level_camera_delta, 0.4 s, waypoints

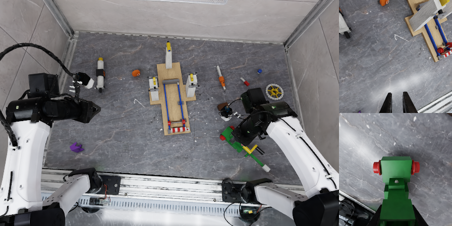R 283 722 169, -1 100 -2, 73 2 68, 35. L -251 630 243, 38 85 36, 91 -27 -32, 15. Camera 829, 1 94 34, 100 -1 0

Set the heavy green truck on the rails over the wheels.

R362448565501555498487 L500500500500500500499
